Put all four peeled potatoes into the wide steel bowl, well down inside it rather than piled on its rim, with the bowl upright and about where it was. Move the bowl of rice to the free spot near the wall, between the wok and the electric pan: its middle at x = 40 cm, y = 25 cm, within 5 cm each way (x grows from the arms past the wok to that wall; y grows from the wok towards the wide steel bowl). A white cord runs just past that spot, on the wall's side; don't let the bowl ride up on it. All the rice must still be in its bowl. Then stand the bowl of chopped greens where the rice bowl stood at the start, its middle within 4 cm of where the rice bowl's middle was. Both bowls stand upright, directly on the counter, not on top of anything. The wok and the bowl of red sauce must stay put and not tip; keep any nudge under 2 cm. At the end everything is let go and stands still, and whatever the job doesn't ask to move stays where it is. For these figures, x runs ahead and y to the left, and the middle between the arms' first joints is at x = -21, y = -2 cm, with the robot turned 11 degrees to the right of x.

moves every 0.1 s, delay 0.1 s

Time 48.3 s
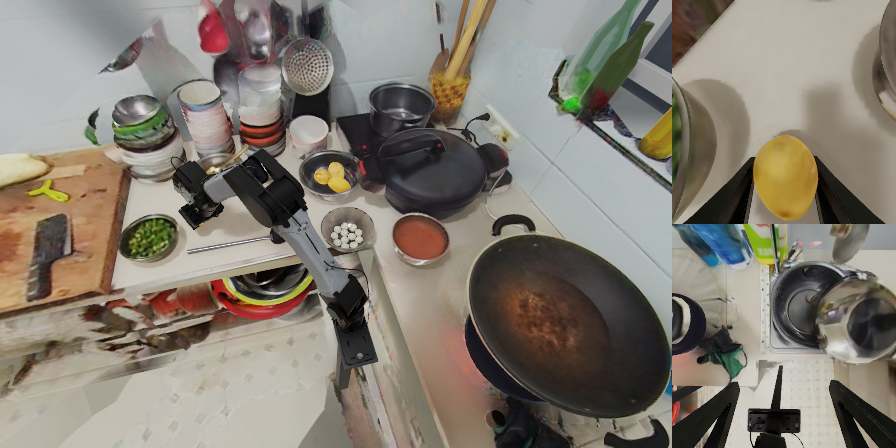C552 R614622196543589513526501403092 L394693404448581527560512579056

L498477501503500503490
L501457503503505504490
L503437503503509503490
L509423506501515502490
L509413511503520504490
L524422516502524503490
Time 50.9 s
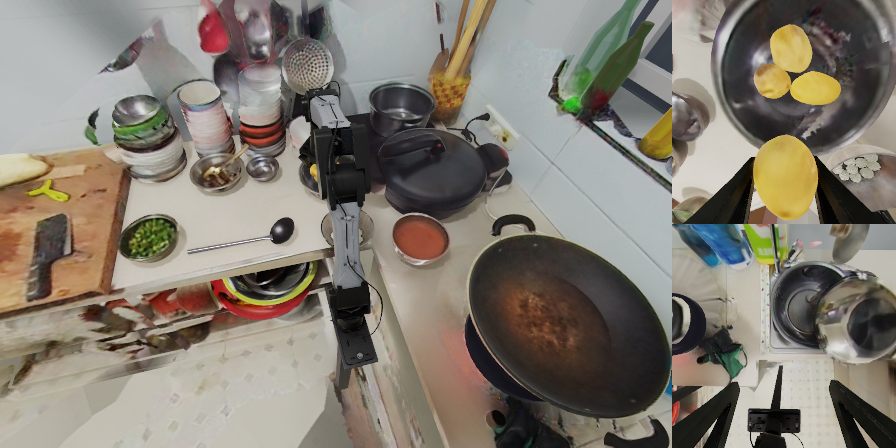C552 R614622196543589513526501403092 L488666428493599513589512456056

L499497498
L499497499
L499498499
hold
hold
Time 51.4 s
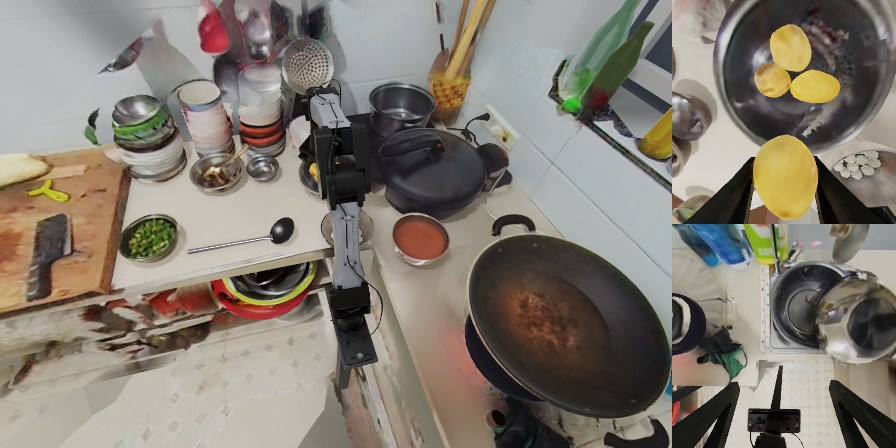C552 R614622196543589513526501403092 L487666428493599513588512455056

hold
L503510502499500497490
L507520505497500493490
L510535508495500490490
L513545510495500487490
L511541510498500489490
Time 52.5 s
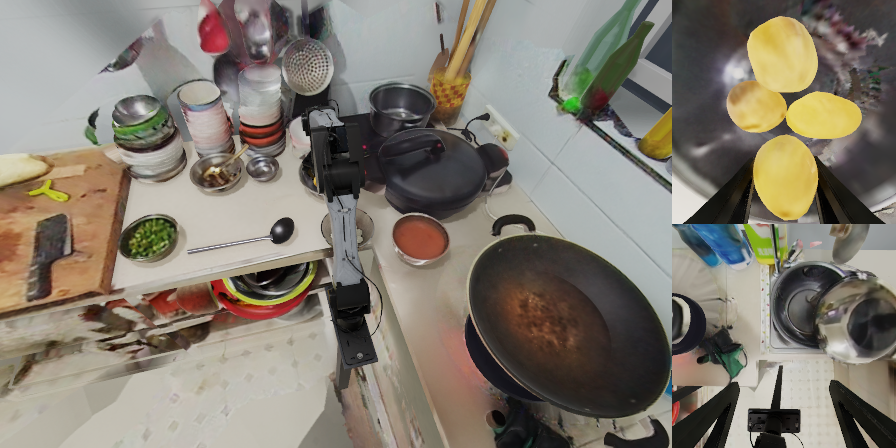C552 R614622196543589513526501403092 L490684434501600509589503454056

L504511493498499496490
L504509493498499496490
L504509494498499496514
L504509494498499496511
L503508495498499497509
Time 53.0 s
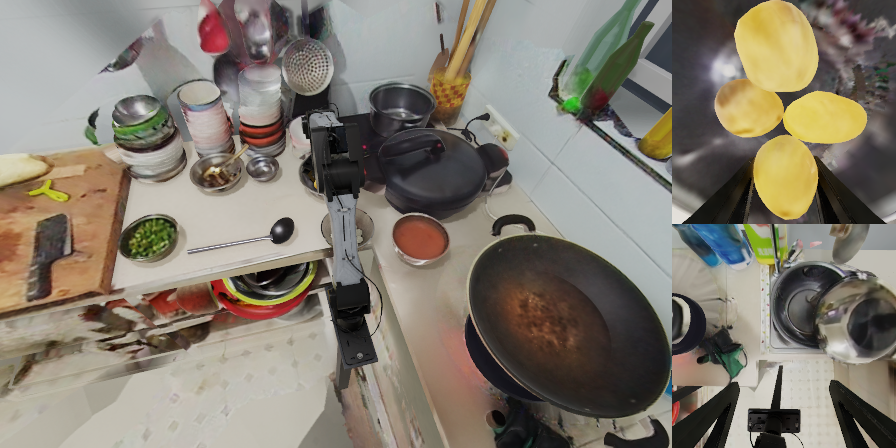C552 R614622196543589513526501403092 L490686433502600508589501453062

L502505496
L500503498
L499503498
L499503498
L499502499
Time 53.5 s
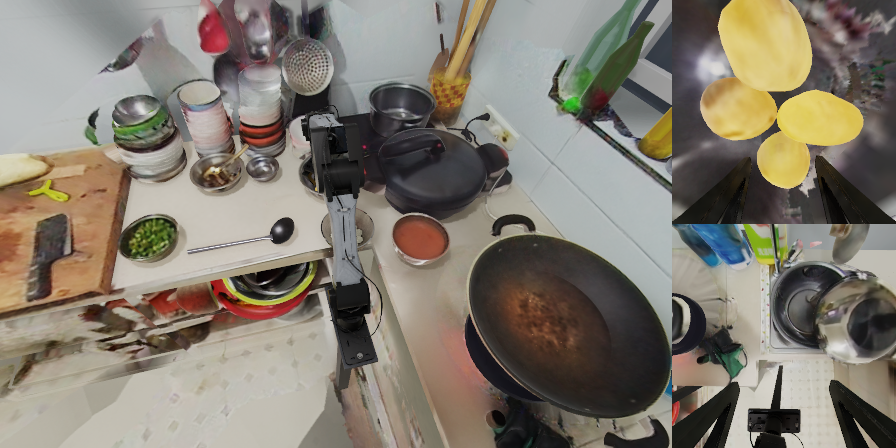C552 R614622196543589513526501403092 L491687432505600507589499454067

hold
hold
hold
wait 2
L499488502504500501500
L499478504506500501500
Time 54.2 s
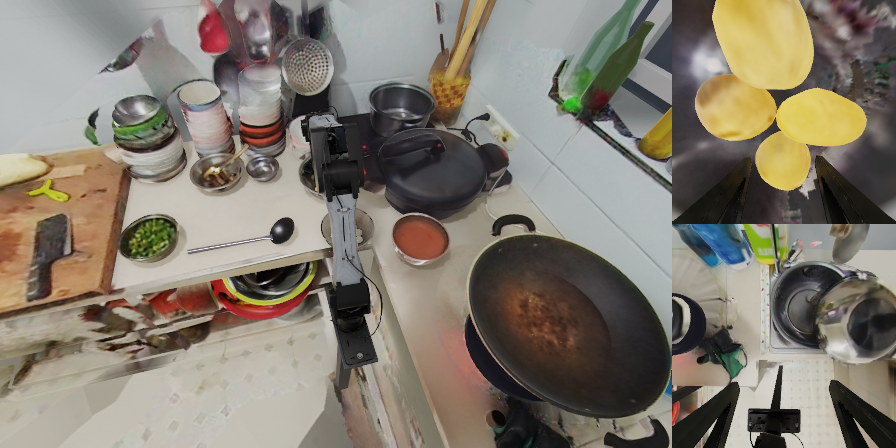C552 R614622196543589513526501403092 L491687432505600506589499454067

L499461503509499501500
L499443503512498501500
L499435499512496499500
L499436496511494496500
L498449484509492493493
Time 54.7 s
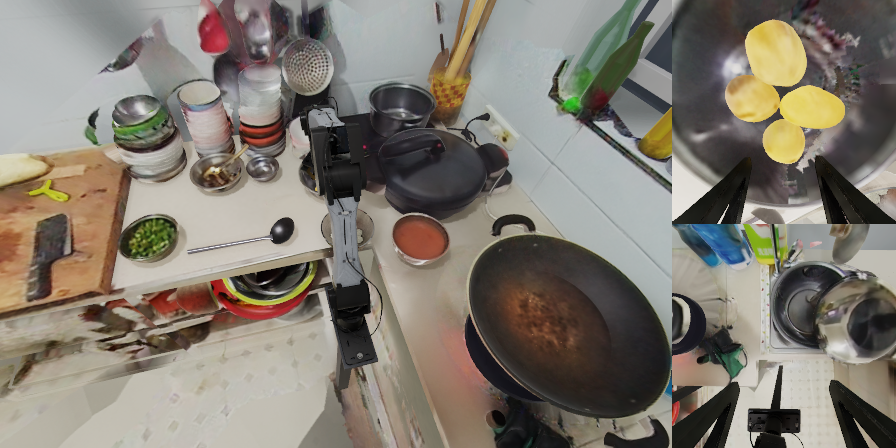C552 R614622196543589513526501403092 L491678431505599512590501456067

L498458472508490492493
L499468450506488489489
L500477436505487487491
L500486431506487486487
L501491432507487486491
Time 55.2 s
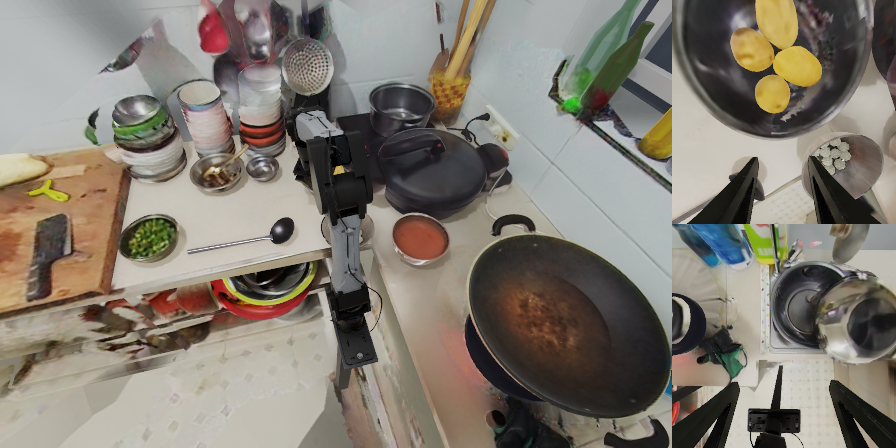C552 R614622196543589513526501403092 L488669412515598516595490472050

L503499439507487486488
L503506447508488486492
L505509463508491488492
L506508474507495491495
L506501489507499495500
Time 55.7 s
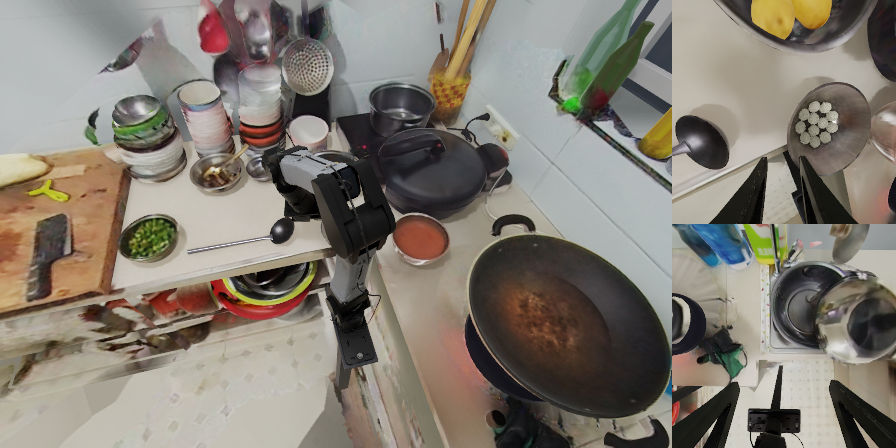C552 R614622196543589513526501403092 L486673388527593524596474494033

L505495497506502498500
L504492502506503500500
L503492502505503501500
L502492501505503502500
L502492501505503502500
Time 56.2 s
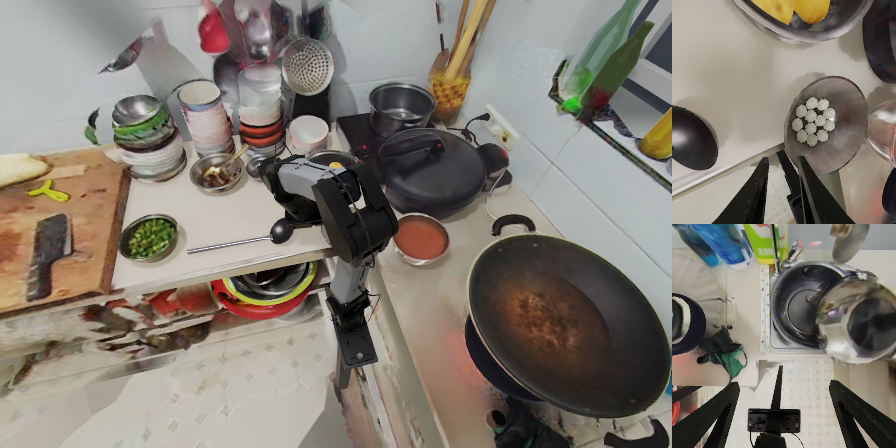C552 R614622196543589513526501403092 L487675386530591527595470495032

L502494501504502501500
L501497501
hold
hold
hold
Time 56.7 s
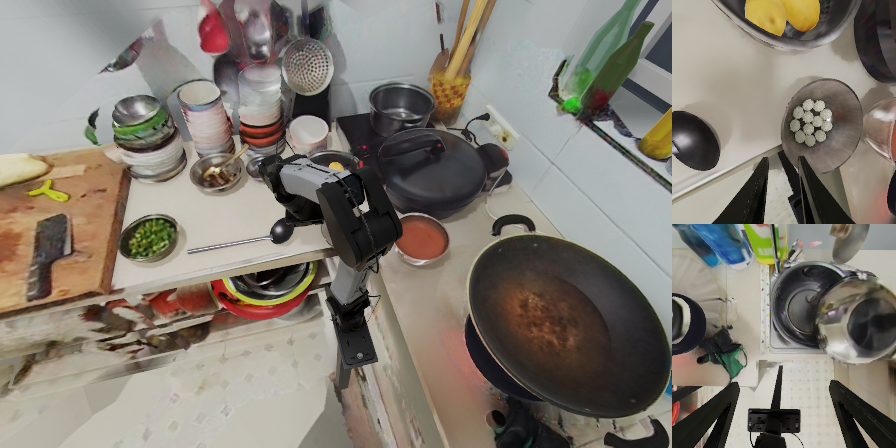C552 R614622196543589513526501403092 L488673386530591530595471492032

L502509501
L505518502
L509524503
L511525505
L511523507496499498500
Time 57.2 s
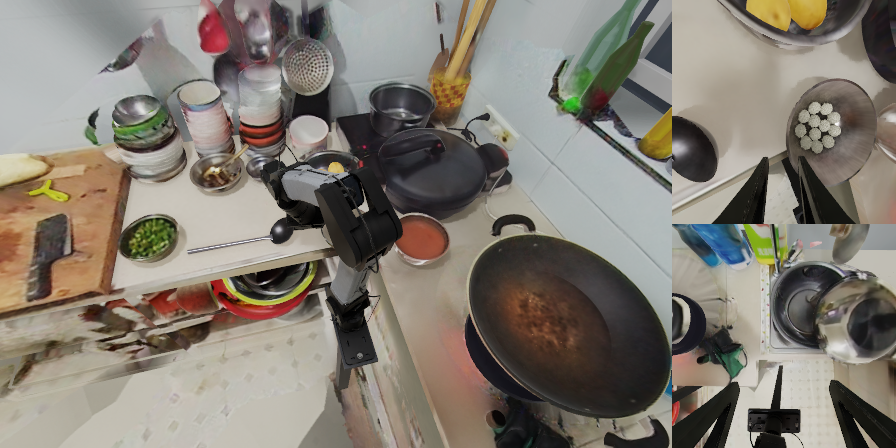C552 R614622196543589513526501403092 L488678387528590533596474491032

L511522506495499498500
L509520505495499498500
L508520505495498498500
L506515502495498498500
L505511499495498499500
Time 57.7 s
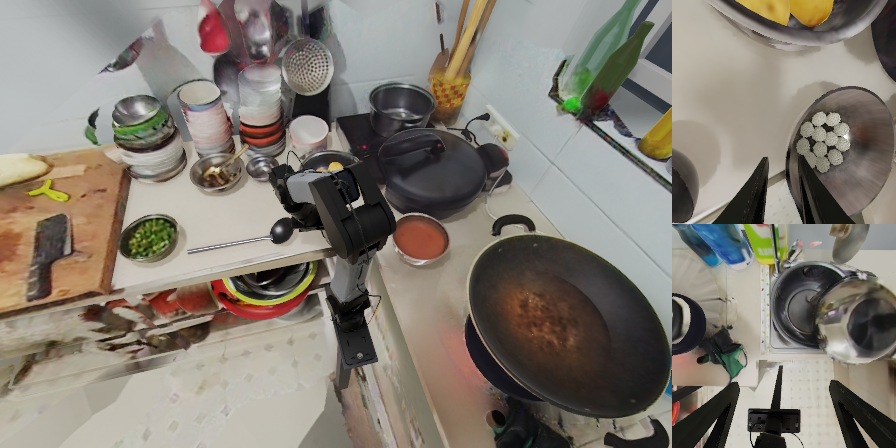C552 R614622196543589513526501403092 L490684391529590533596473490032

L504507499496499499500
L503506499496499499500
L503506499496499500500
L503506499496499500500
L502505499497499500500
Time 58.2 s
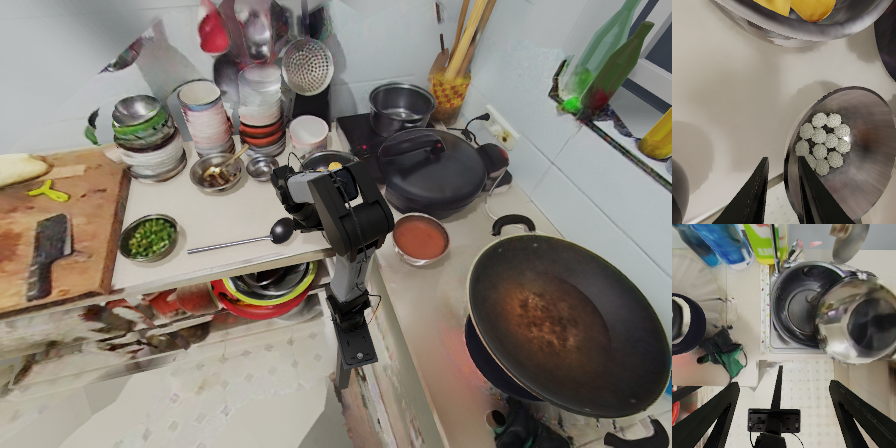C552 R614622196543589513526501403092 L491685391530590532595472491032

L500504499
L499502499
hold
hold
hold
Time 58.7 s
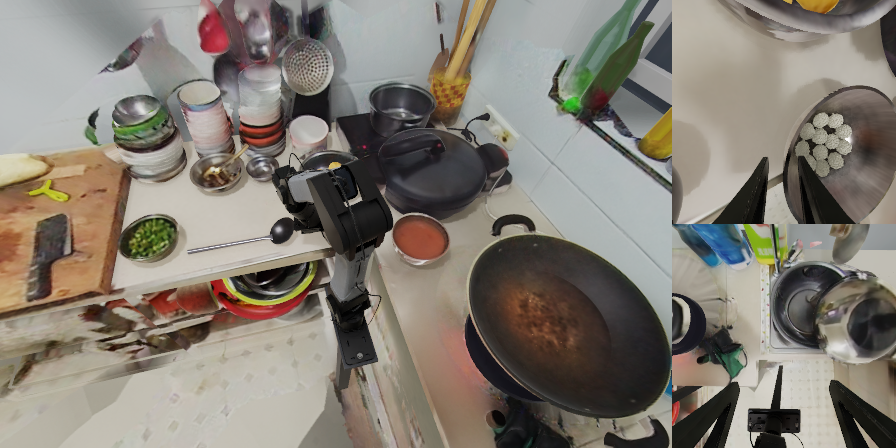C552 R614622196543589513526501403092 L491686391529591530596471493032

hold
L500500500500501500468
L500500500500501500468
L500500500500501500490
L500499500500501500494
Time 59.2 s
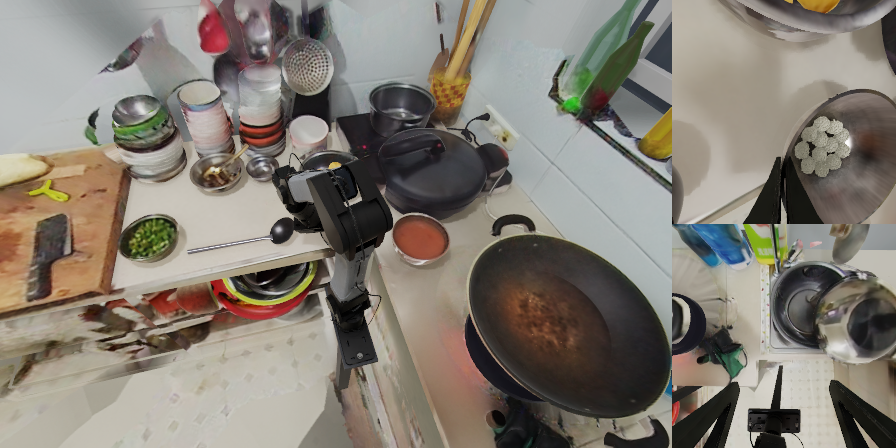C552 R614622196543589513526501403092 L491686391529591530596472493006

L501499500500501500494
L500499500500501500494
L500490500
L500481500
L499467503
L496453510506500502494
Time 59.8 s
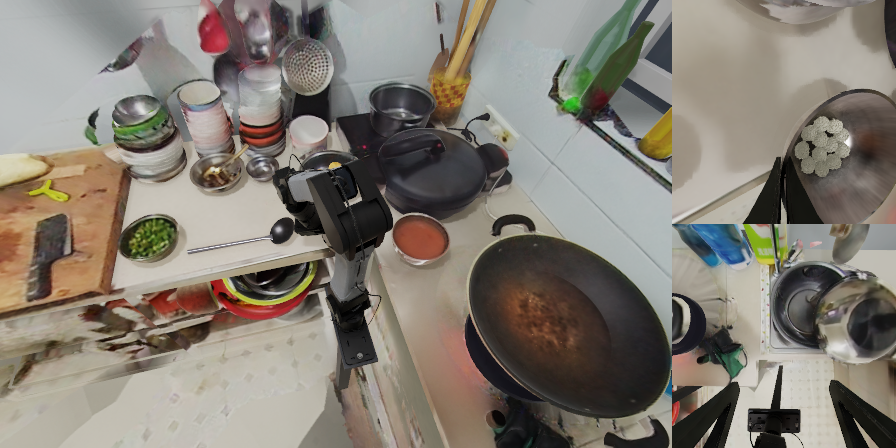C552 R614622196543589513526501403092 L493686387531592524595469494006

L496443513509500503494
L498439512510500503494
L501440508509500503494
L503441504509500502494
L503449504509500502494
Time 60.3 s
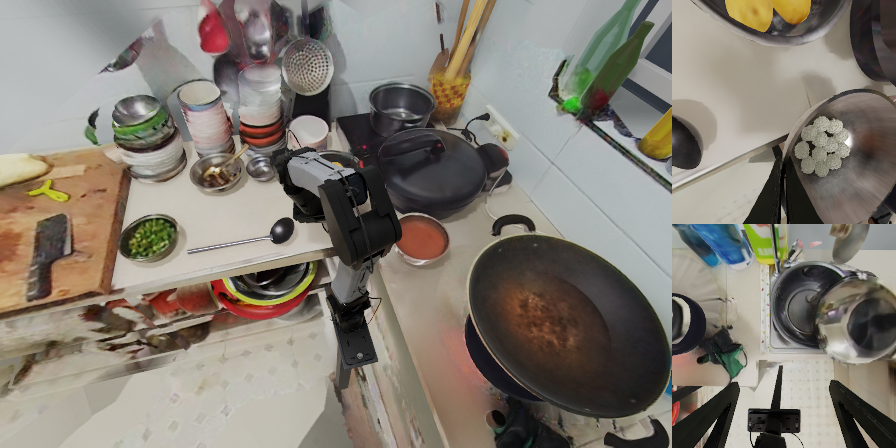C552 R614622196543589513526501403092 L493670386531592523595470494006

L502457505509499502494
L501469506508499502494
L501477506507499501494
L501481507507499501494
L501481507507499501494
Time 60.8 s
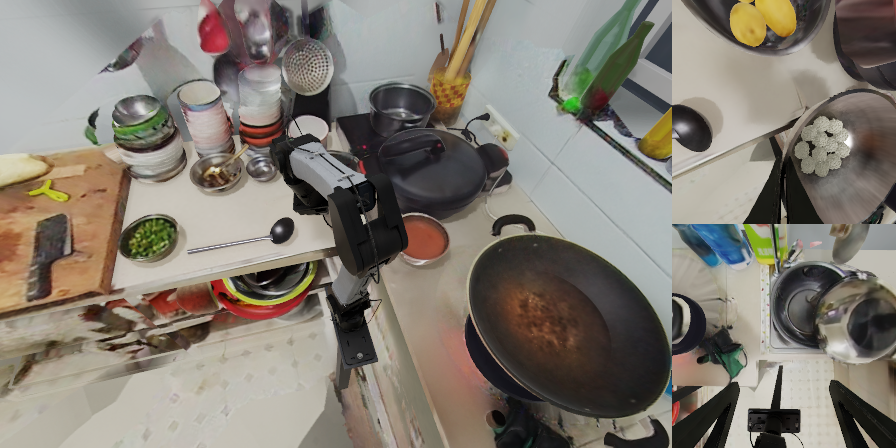C552 R614622196543589513526501403092 L494662385530592525595471493006

L501481507507499501494
L500481507507499501494
L500484506506499500494
L502491504503499499494
L503496502
L502498502
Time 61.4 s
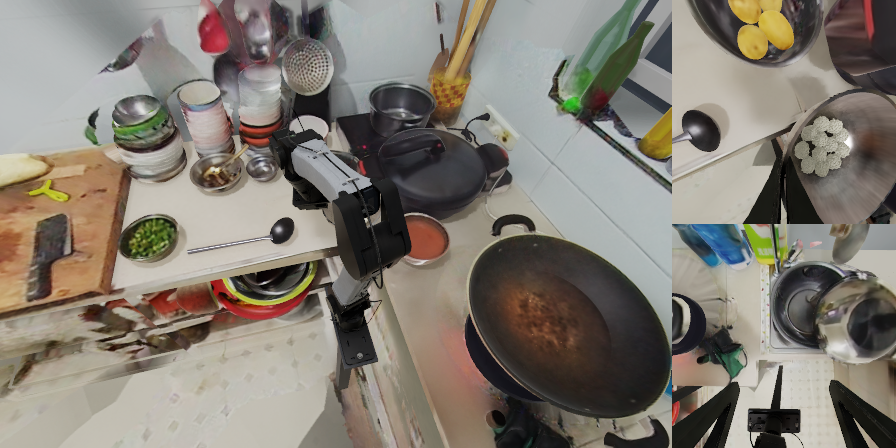C552 R614622196543589513526501403092 L494657387528591529596473492006

L501499502
hold
hold
hold
hold
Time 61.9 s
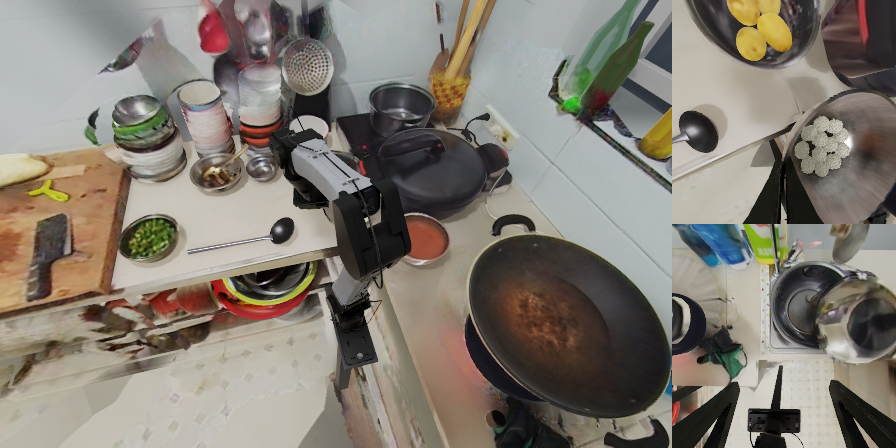C552 R614622196543589513526501403092 L494657387529591530596472492006

L510500498500504500494
L520500496500507501494
L537500493500513501494
L549502489500516501494
L558507487498519501494
L561513485496520502494
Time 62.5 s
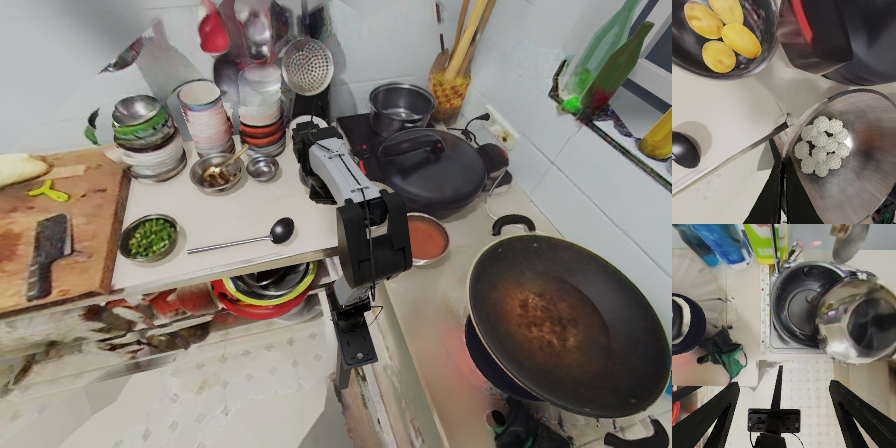C552 R614622196543589513526501403092 L508654387533590528593474474006

L561516489496520503494
L558517493497520504494
L556517497498519505494
L555520499497519506494
L554519504498514506494
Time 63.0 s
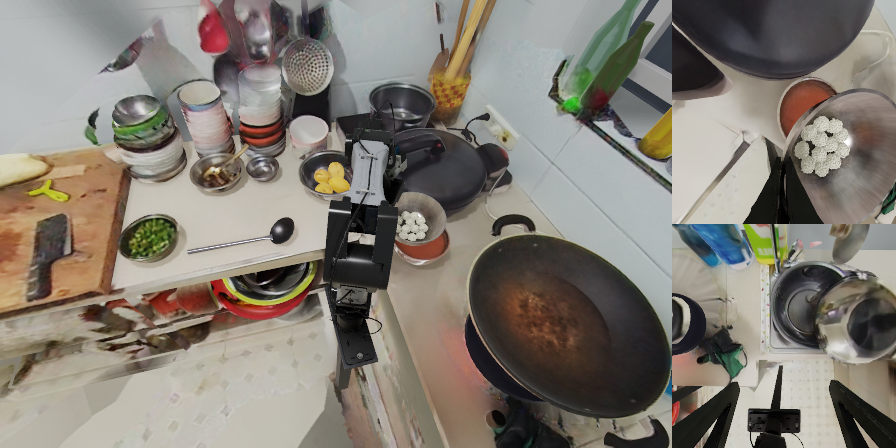C552 R614622196543589513526501403092 L537656384541590515577474442006

L555513508500510506494
L556506512502504505494
L557504513502501505494
L556507514502498505494
L557509516502497505494
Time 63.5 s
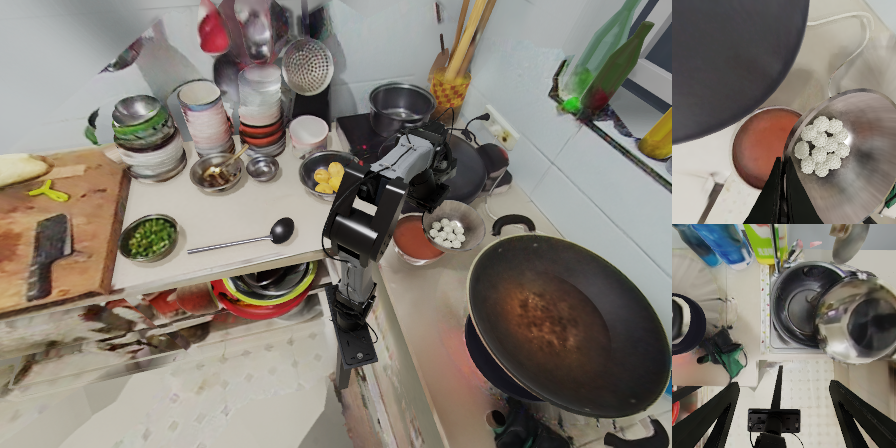C552 R614622196543589513526501403092 L564659385540591506565476428006

L557512517502495505494
L557514518502495505494
L556518520503494504494
L556520521503494503494
L555524521503493503494
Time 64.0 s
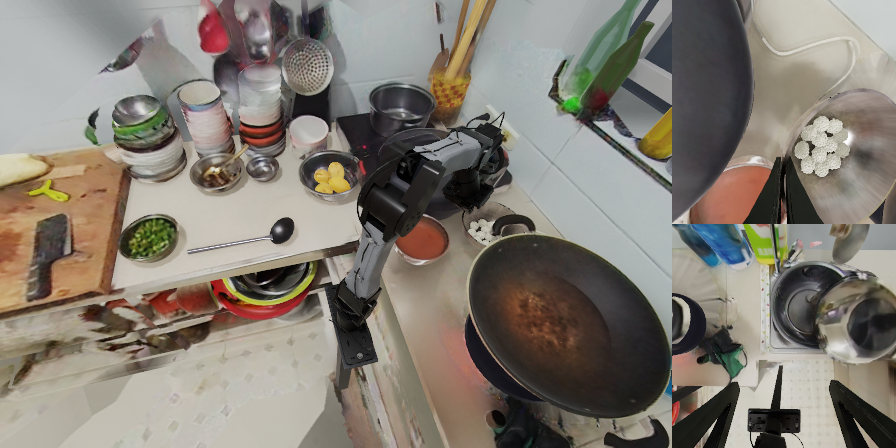C552 R614622196543589513526501403092 L591663388538592505565477427006

L556526520503494503494
L553528519504494503494
L550530519504494503494
L538531517504495503494
L529532516504495503494
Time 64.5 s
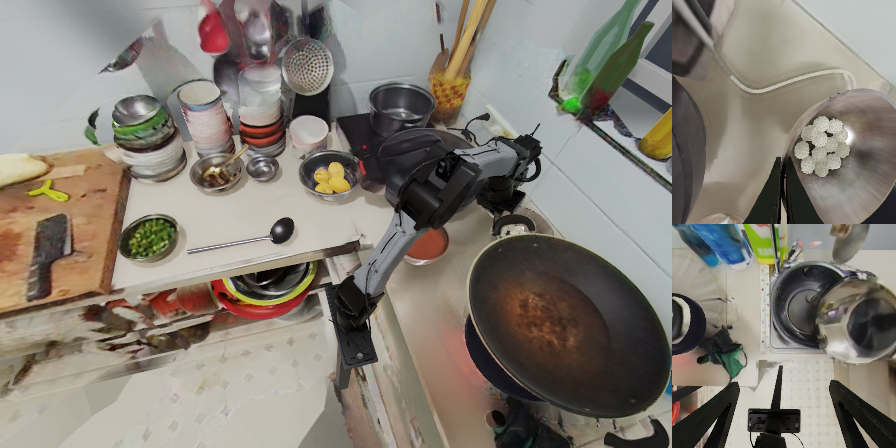C552 R614622196543589513526501403092 L615673392537593505567477429006

L517530513504496503494
L511526512505496502494
L505523510504497502494
L502522510504497502494
L498521508503498504494
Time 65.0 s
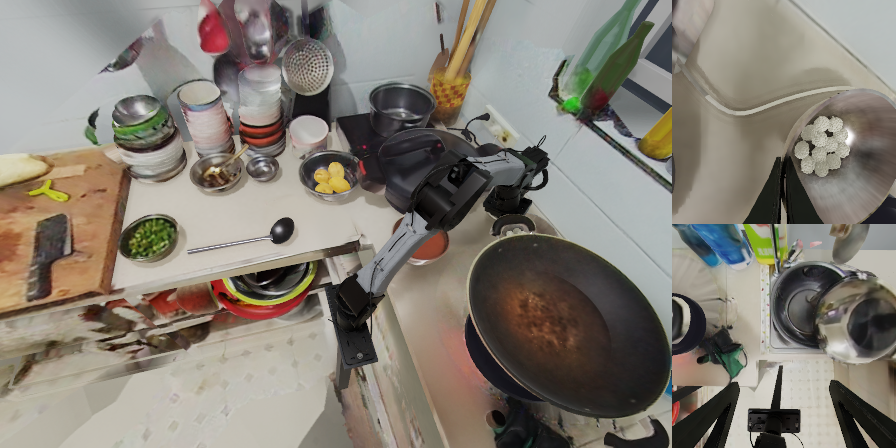C552 R614622196543589513526501403092 L623681394538592506568477430006

L495520506503498505494
L494518505503498505494
L494515505503498504494
L494515505503498504494
L494515505503498504494
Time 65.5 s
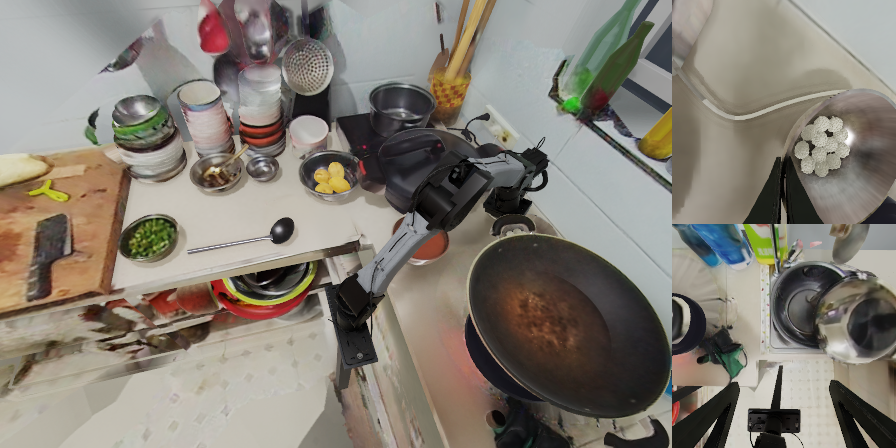C552 R614622196543589513526501403092 L624682395538592507568477430006

L493516503502499505522
L494513501501499504522
L496510501500500503516
L496509500
L496507500
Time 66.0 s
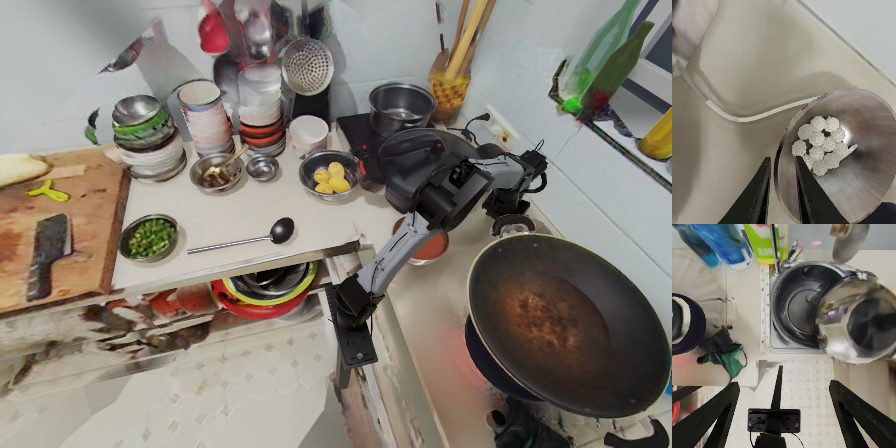C552 R614622196543589513526501403092 L624684396537592509569479431027

L497505500
L497502500
L498502500
L498502499
L498501499
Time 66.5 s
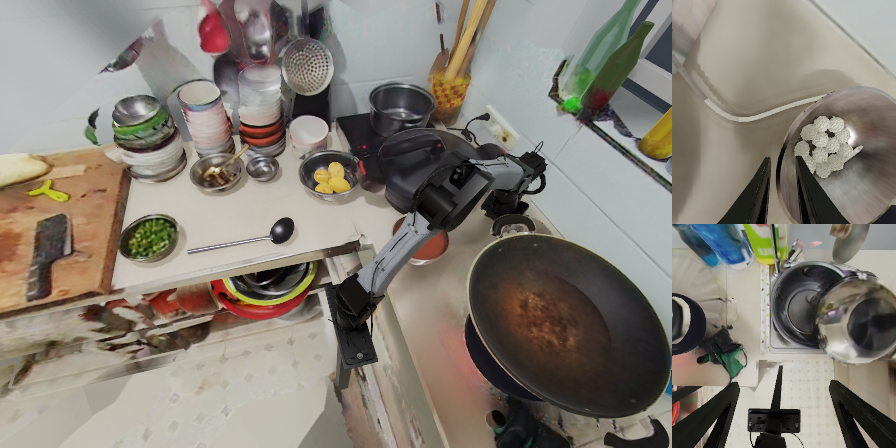C552 R614622196543589513526501403092 L623685396536593509570480431027

hold
hold
hold
hold
L497489500
L493478499
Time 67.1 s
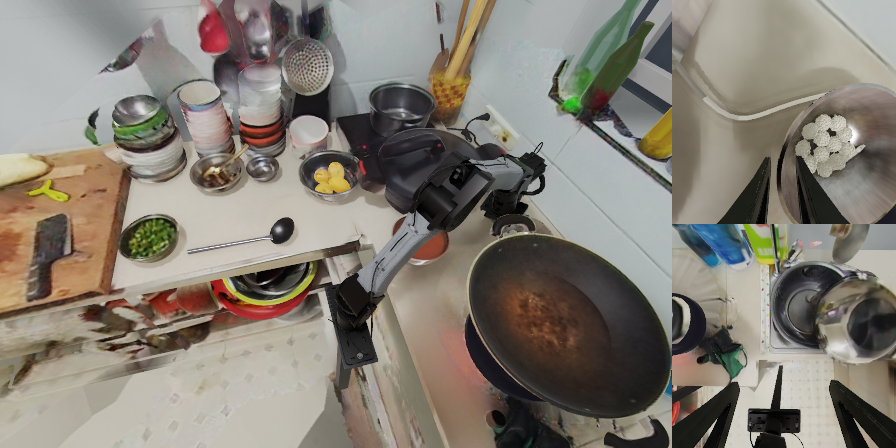C552 R614622196543589513526501403092 L622686395534593509570481431027

L493462500
L495445503502499495500
L499424507504497491500
L502408511506495488500
L491405509506490486500
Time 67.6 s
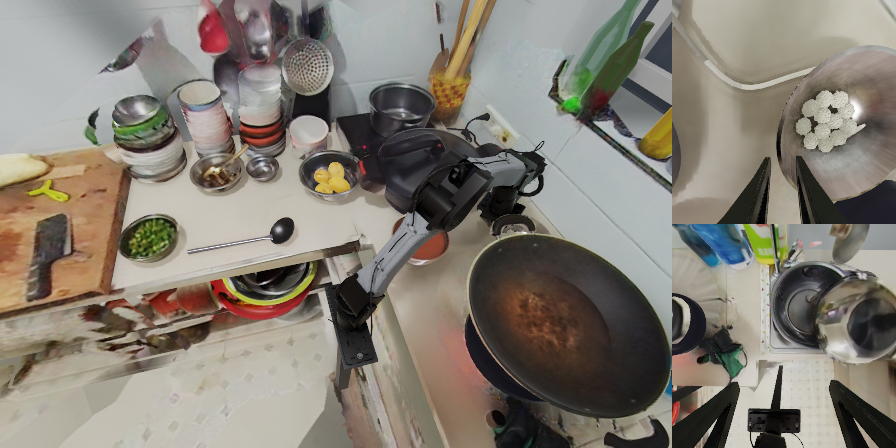C552 R614622196543589513526501403092 L616681391526597503571483432028

L477410505505485486500
L456423495502481487500
L439437486500479490500
L430451484499477491505
L429457485500476490505
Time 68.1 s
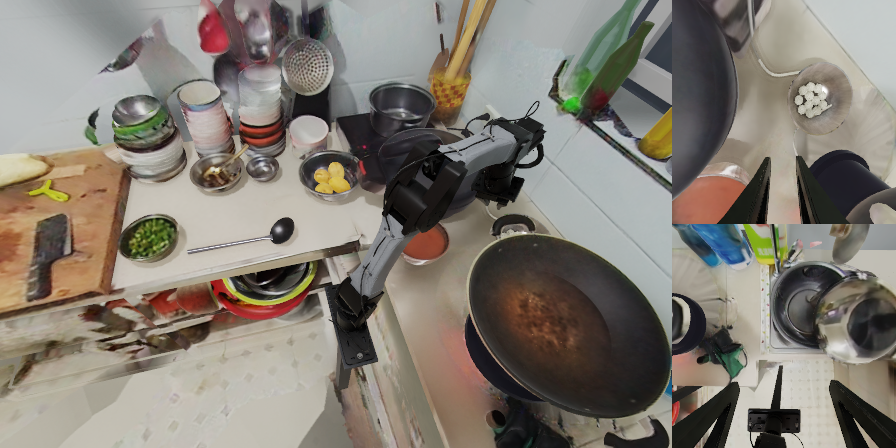C552 R614622196543589513526501403092 L601656388533594510579478443029

L426465491500473491500
L425470496502471492500
L422478502502469494500
L420485504502467496500
L418490508502466498505
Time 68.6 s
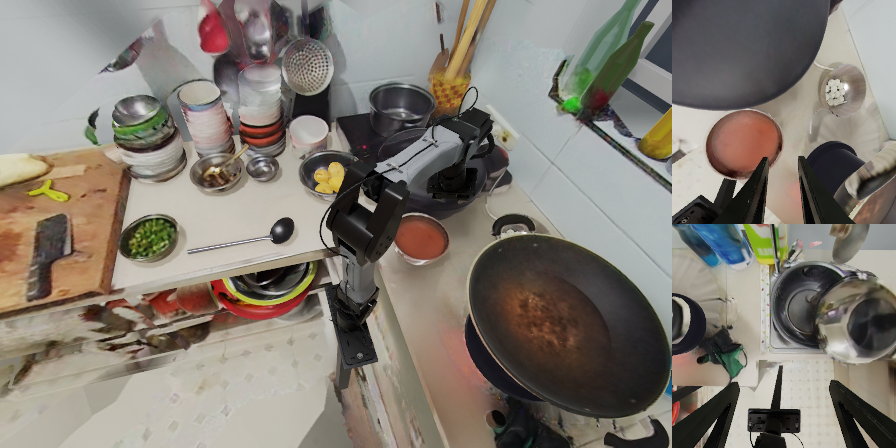C552 R614622196543589513526501403092 L569647384533592521592473472032

L419494509502465499505
L419497511501465500500
L419500511501465500500
L419501512501465500500
L420503511501466501500
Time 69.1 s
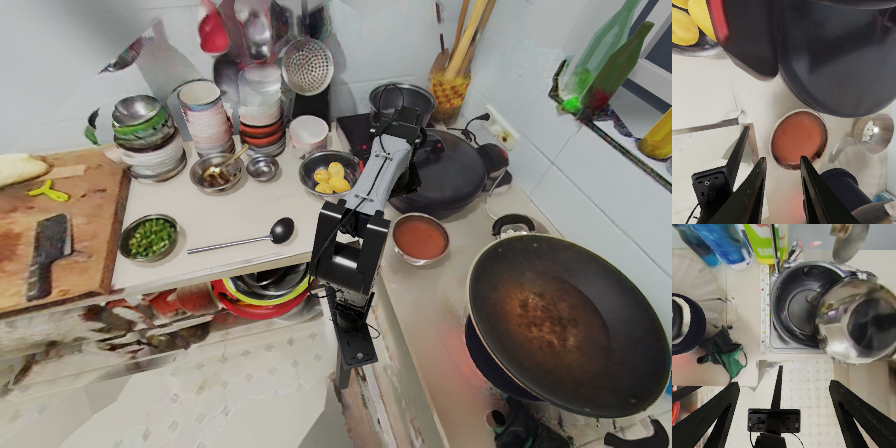C552 R614622196543589513526501403092 L534648388519593532595475518036

L421503509500466501505
L421504508500466501505
L420505505499465502500
L420508503498465502500
L420507501500466501500
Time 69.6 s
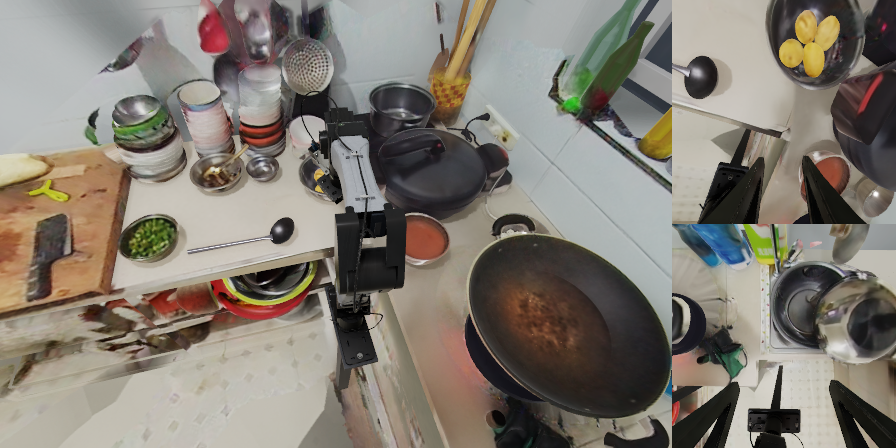C552 R614622196543589513526501403092 L500652391501595532575478563041

L419504499501467501500
L419502495503470501500
L418499494505473502500
L417494491507475503500
L418492489507478503500
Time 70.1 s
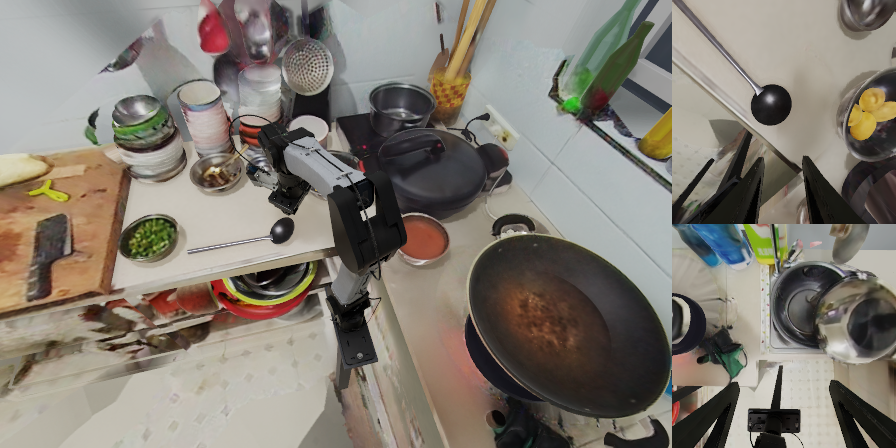C552 R614622196543589513526501403092 L467660387489596524540482590041

L420492487507480503500
L420493485507480504500
L420493484508480504500
L419493483508480504500
L419492482507479504500
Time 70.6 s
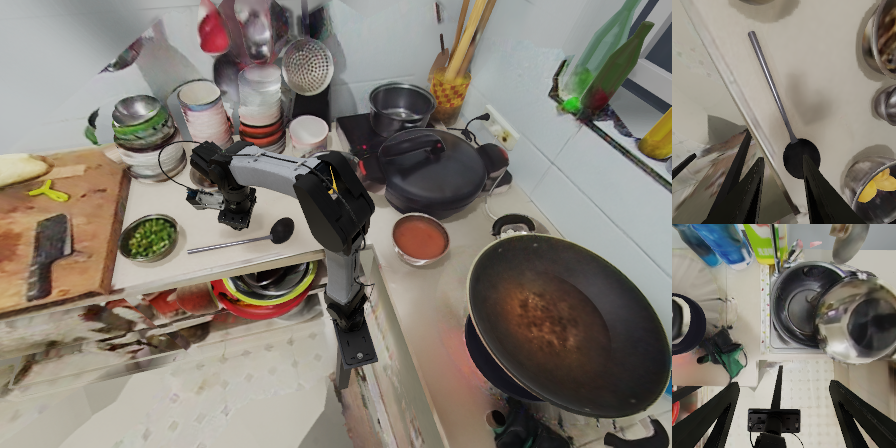C552 R614622196543589513526501403092 L435664377481596520509481598041

L418492481507479505500
L417493481507478505500
L416495479507478505500
L421498480506478505500
L428501480506478505500
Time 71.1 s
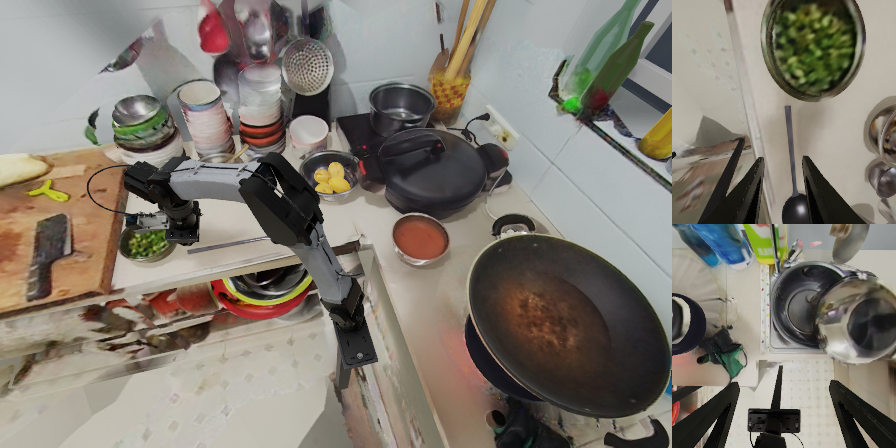C552 R614622196543589513526501403092 L402668367474595516483479596041

L445500484505480504500
L458498487504483504500
L473492492503488504500
L482487495503491505500
L487485496502494504500
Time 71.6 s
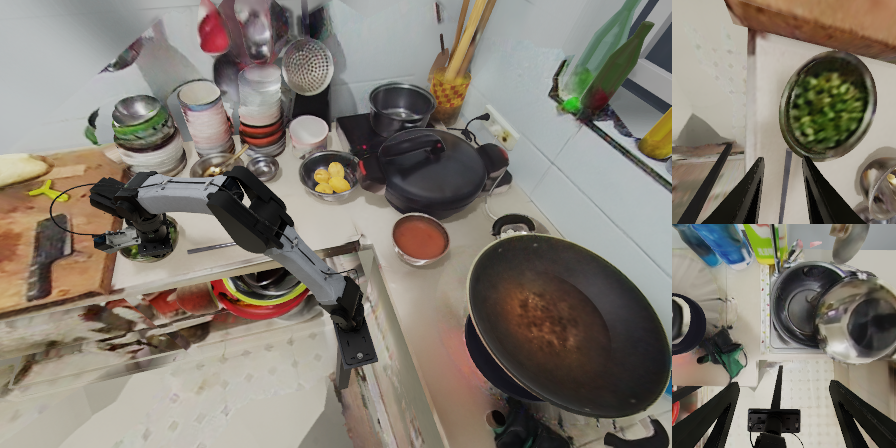C552 R614622196543589513526501403092 L387674363471595514466476591041

L488485496502495504500
L488485496502496505500
L489488495502496504500
L491490496501496504500
L493491498501497503500
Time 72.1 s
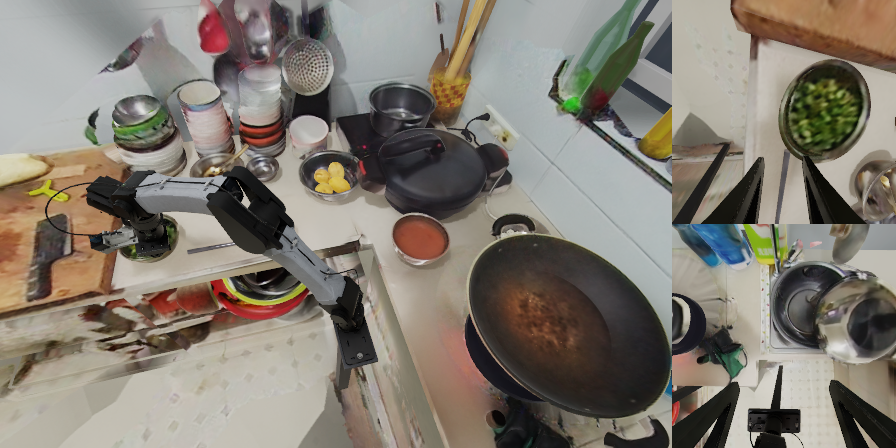C552 R614622196543589513526501403092 L385672362470594514463475590041

L496495499
L497496500
hold
hold
hold
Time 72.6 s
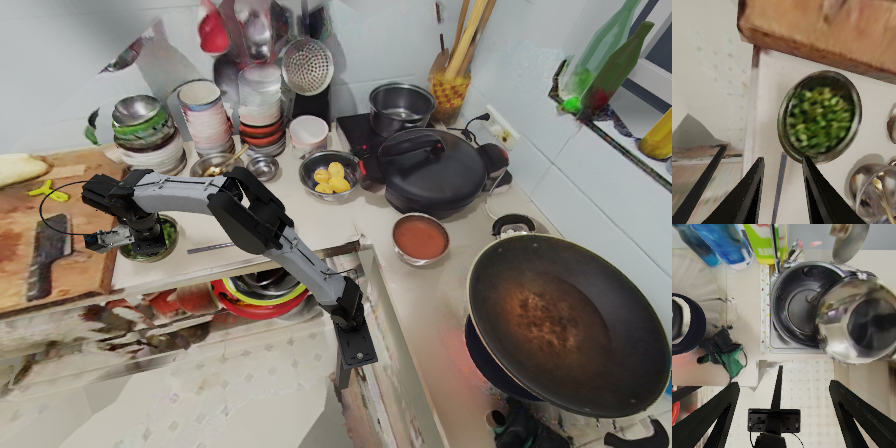C552 R614622196543589513526501403092 L384670362467593514462473588041

L497508497
L494516494
L492527496
L495538499499501497500
L498541502499502495500
L501539503498503494500
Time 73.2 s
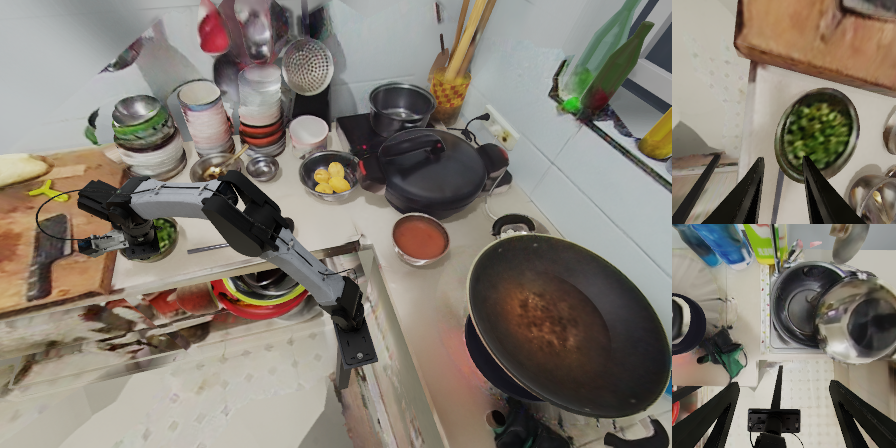C552 R614622196543589513526501403092 L378674361463592515462470587041

L502534503499503495500
L499528504499502497500
L501519504499503497500
L504514503499503497500
L503508503499502498500
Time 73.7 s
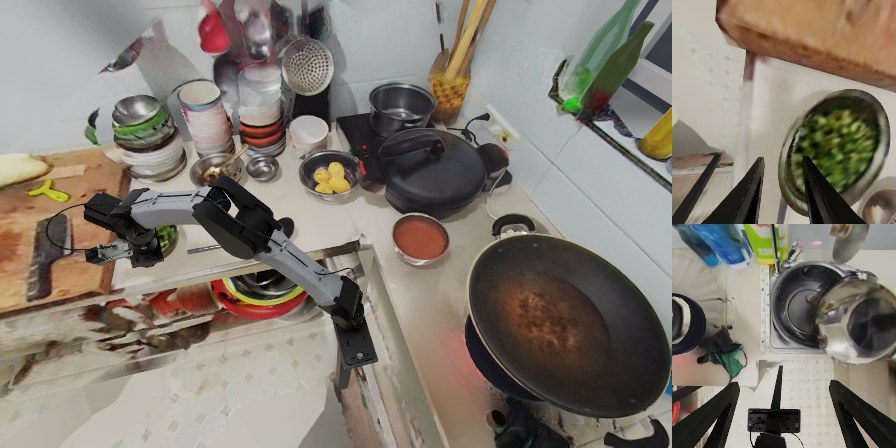C552 R614622196543589513526501403092 L376683361466593514461472588041

L503505503
L503504503
L503504503
L503504503
L503504503
L503504502
L502503501
L502502500
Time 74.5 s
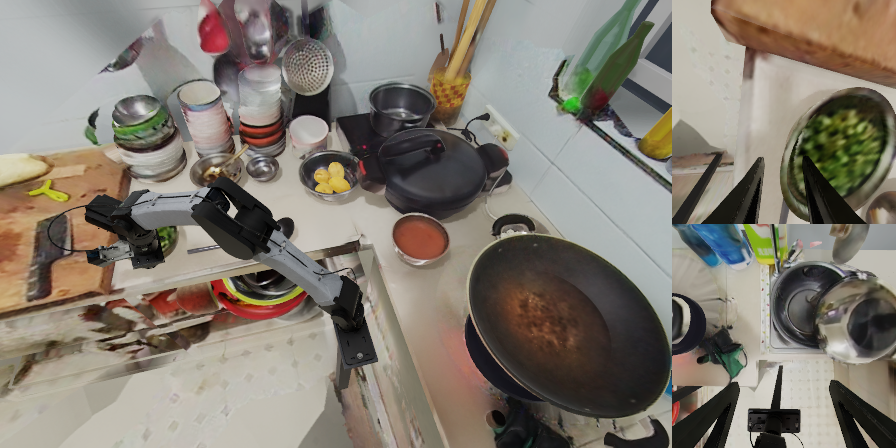C552 R614622196543589513526501403092 L376684361466593514461473588041

L502502501
L502502500
L502502500
L502502500
L502502500
L502502500
L501501500
L502502500
L501502500
L501501500500501499460
L501501500500501499460
L501501500500500499483
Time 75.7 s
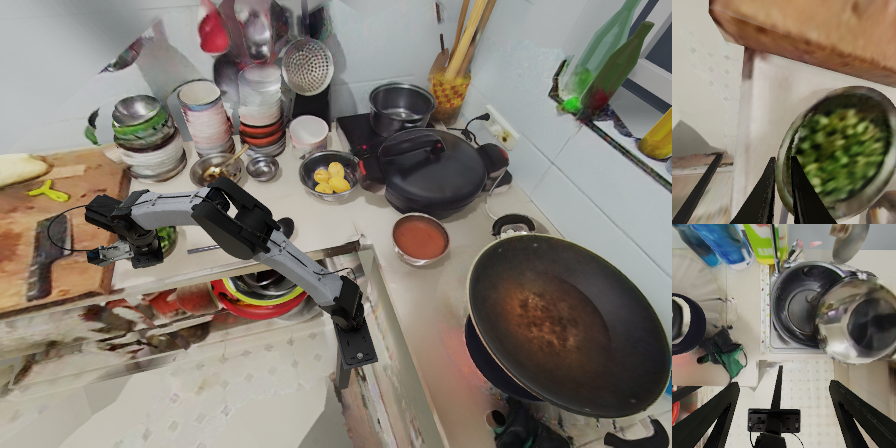C552 R614622196543589513526501403092 L376684362466593515462472588013

L502505498499499499492
L502504498499499499492
L502505498499499499492
L503496497
L504488497
L505474496
L506462496500500500492
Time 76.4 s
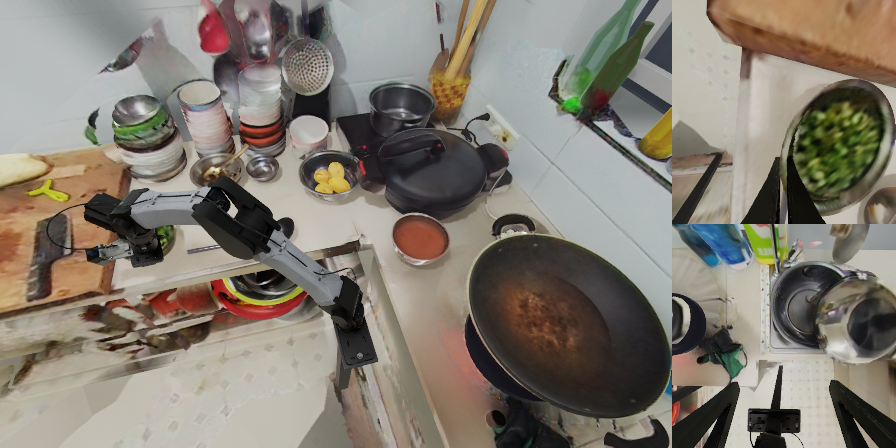C552 R614622196543589513526501403092 L377683362467593514462473589008

L506450495501501503492
L504440496502502506492
L505431496503503509492
L504422495504504512492
L499421496505504515492
